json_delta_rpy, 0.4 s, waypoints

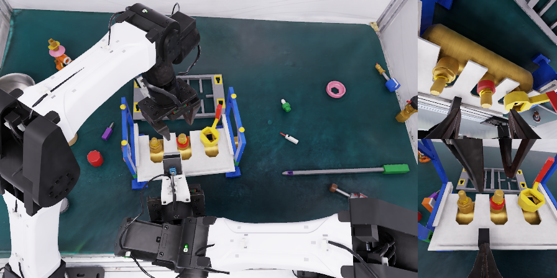R 199 59 112, 87 10 -47, 10 -99 -2, 0. L 304 55 138, -19 -18 -96, 61 -79 3, 52. Camera -14 21 724, 44 -5 -90, -2 -100 5

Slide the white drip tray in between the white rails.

{"right": {"position": {"x": 22.6, "y": 5.4, "z": -10.6}, "rotation": {"roll": -0.3, "pitch": 1.4, "yaw": 1.8}}, "left": {"position": {"x": -0.2, "y": 0.0, "z": 0.0}, "rotation": {"roll": 0.0, "pitch": 0.0, "yaw": -0.1}, "grip": 0.57}}
